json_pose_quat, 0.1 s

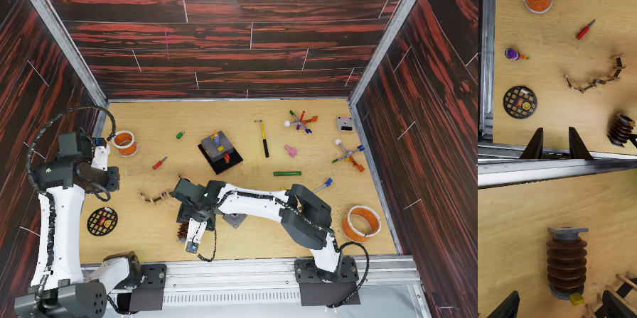R 147 124 73, -7 37 -93, 17 92 35, 76. L 232 343 229, 37 4 -93, 8 -100 -1, 27. Camera -108 -8 936, 50 -3 -86, -3 -100 1
{"right": {"position": [0.147, 0.124, 0.073], "rotation": [0.050, -0.076, -0.979, -0.185], "gripper": 0.076}, "left": {"position": [0.232, 0.343, 0.229], "rotation": [0.011, -0.982, -0.039, -0.187], "gripper": 0.027}}

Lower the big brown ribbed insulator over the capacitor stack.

{"right": {"position": [0.142, 0.132, 0.074], "rotation": [0.060, -0.068, -0.977, -0.192]}}
